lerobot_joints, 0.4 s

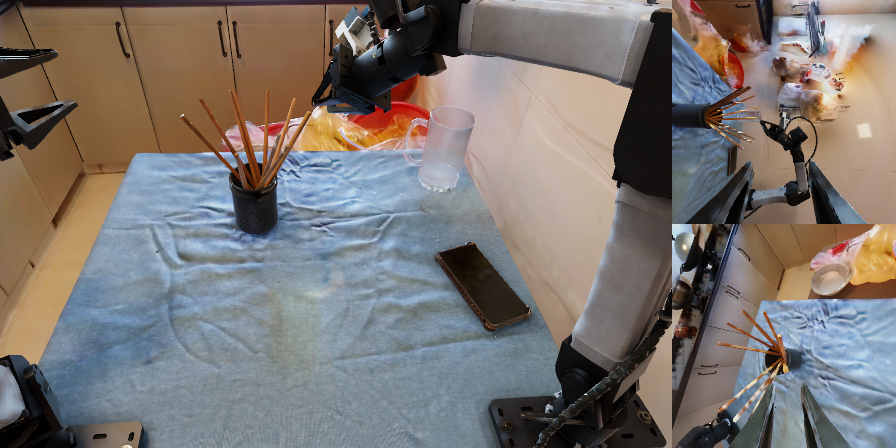R joints 29 102 92 -33 -17 28, 408 -22 232, 46 60 -66, 30 -80 -52, 27. L joints 30 55 37 17 75 -91, 289 289 318, 71 -71 0, 2 1 100, 55. Camera -195 26 544, 73 -9 -68, -8 -100 4
{"right_j1.pos": 29.5, "right_j2.pos": 102.1, "right_j3.pos": 91.6, "right_j4.pos": -33.2, "right_j5.pos": -17.2, "right_j6.pos": 28.0, "right_grip.pos": 29, "left_j1.pos": 29.9, "left_j2.pos": 55.5, "left_j3.pos": 37.3, "left_j4.pos": 17.3, "left_j5.pos": 75.2, "left_j6.pos": -90.6, "left_grip.pos": 59}

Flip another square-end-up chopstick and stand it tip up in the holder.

{"right_j1.pos": 32.8, "right_j2.pos": 103.3, "right_j3.pos": 85.1, "right_j4.pos": -20.4, "right_j5.pos": -10.0, "right_j6.pos": 34.2, "right_grip.pos": 30, "left_j1.pos": 29.9, "left_j2.pos": 55.5, "left_j3.pos": 37.3, "left_j4.pos": 17.3, "left_j5.pos": 75.2, "left_j6.pos": -90.6, "left_grip.pos": 60}
